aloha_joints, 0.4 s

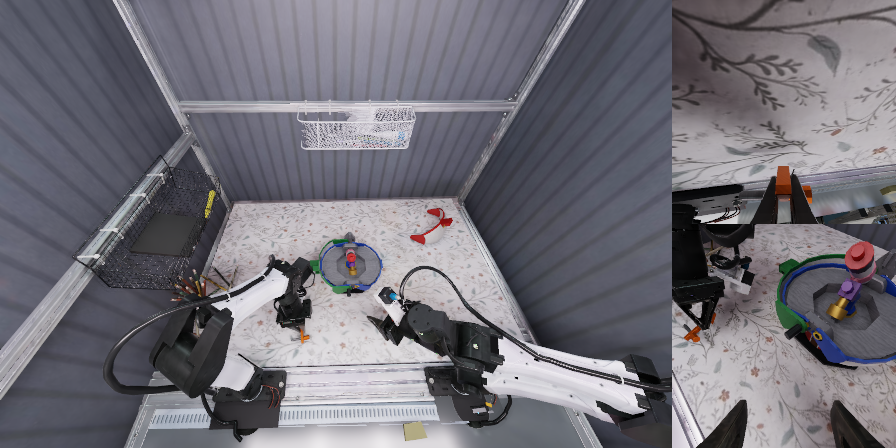R joints 66 47 28 -15 16 10, 156 -60 149, 57 62 -54, 74 -68 0, 59. L joints -29 88 50 -64 19 -31, 141 166 42, -32 -18 -93, 10 -98 15, 7. Camera -59 56 792, 64 -1 -77, -2 -100 -1
[-0.506, 1.537, 0.870, -1.118, 0.332, -0.544, 0.08, 1.147, 0.828, 0.495, -0.267, 0.275, 0.180, 0.66]

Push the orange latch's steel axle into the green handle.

[-0.304, 1.412, 0.878, -1.208, 0.510, -0.120, 0.00, 1.147, 0.828, 0.495, -0.267, 0.275, 0.180, 0.67]
